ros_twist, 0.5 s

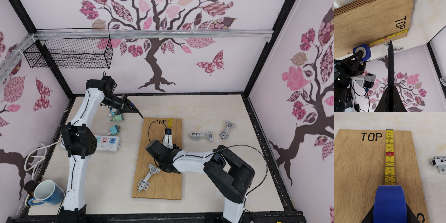R 335 -59 60, 77 -7 -63, -7 -100 2, 30. L 467 97 179, -6 -83 -56, 94 -23 24, 8. Camera -118 -52 883, 63 0 -77, -2 -100 -1

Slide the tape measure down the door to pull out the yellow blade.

right_twist: {linear: {x: -0.053, y: 0.003, z: 0.001}, angular: {x: -0.01, y: -0.02, z: 0.00}}
right_gripper: {position: 0.000}
left_twist: {linear: {x: 0.000, y: 0.000, z: 0.000}, angular: {x: 0.00, y: 0.00, z: 0.00}}
left_gripper: {position: 0.000}
